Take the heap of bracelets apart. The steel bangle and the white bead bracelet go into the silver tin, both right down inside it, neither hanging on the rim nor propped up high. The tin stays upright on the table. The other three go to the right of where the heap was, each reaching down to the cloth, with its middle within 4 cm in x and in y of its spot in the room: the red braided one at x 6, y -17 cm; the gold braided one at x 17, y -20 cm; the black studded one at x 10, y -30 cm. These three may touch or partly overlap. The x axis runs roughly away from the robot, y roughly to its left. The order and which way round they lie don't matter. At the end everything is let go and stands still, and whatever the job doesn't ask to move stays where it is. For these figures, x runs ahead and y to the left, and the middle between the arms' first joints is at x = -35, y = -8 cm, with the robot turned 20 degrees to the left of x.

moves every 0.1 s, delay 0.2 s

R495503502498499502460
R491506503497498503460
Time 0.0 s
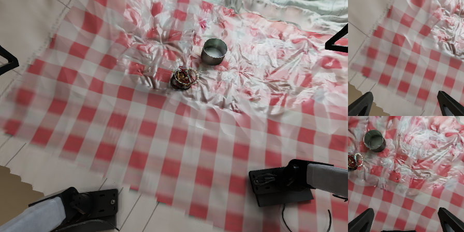C570 R594561314493589546599502511092 L419559293493587548599499515092

R479514508494495505460
R468520511492491507460
R471518509493492507467
R469520510494492507487
R466520511495491506500
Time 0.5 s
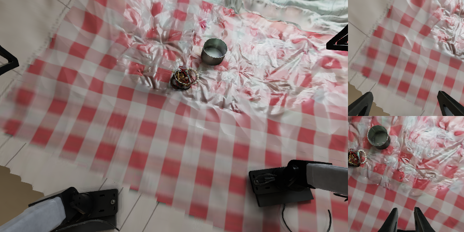C570 R589565317489591540598504517019 L419559293493587548599499515092

R459523514495488505500
R468519512496491505500
R469519512497492504500
R467519512498492503500
R460523514497490503500
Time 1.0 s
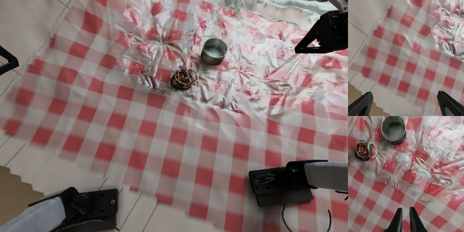C570 R578573321482593532595509529012 L419559293493587548599499515092

R468520511497492502500
R470521512497493501500
R468520512498493501500
R462524513498491500500
R470521511498493500500
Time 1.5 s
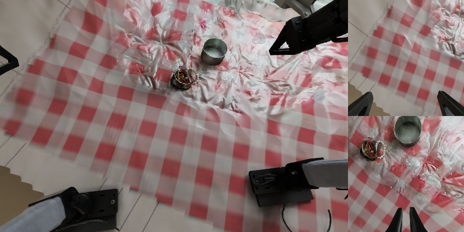C570 R566580326478594527591510541012 L419559293493587548599499515092

R471521512499494499500
R471522512500494498500
R465525514501492497500
R473521512501494497500
R474521513502494497500
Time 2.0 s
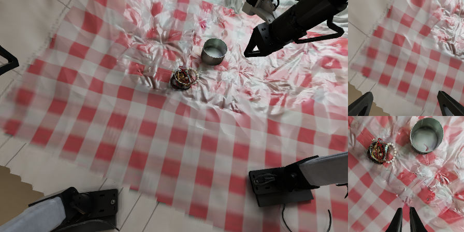C570 R553588330475594522585510551012 L419559294493587548599499515092

R474521515503494496500
R468525516503492495500
R473520514503493496500
R473517517505493496500
R472513520507492497500
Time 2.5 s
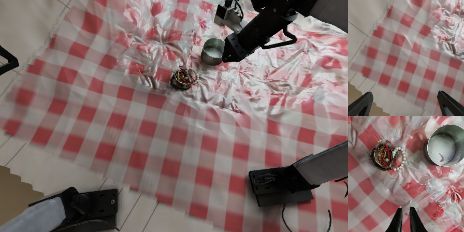C570 R541599333477595518580508560012 L419559294493587548599499515092

R466516522508490496500
R472515517507491497500
R473517517507491496500
R473518518507490496500
R469521520508489496500
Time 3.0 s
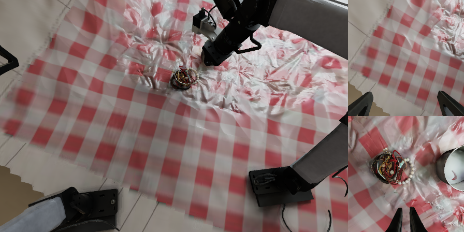C570 R531607337478596519573503568012 L419559294493587548599499515092

R473519516507491497500
R477516514505493497500
R481511515505495497500
R482510515504495497500
R484511511503496497500
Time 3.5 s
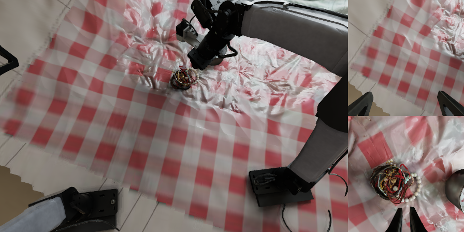C570 R521616341479596521566498575012 L419559294493587548599499515092

R487510509503496497500
R490507507502497498500
R491505507502497498500
R491505508502498498500
R491506507501498498500
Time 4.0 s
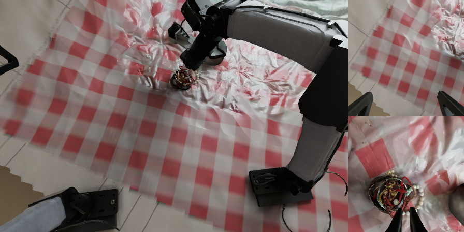C570 R517620343480596521564496577012 L419559294493587548599499515092

R491508505501498497500
R492507504500498497500
R494505503500499497500
R497503502
R500503500500499497500
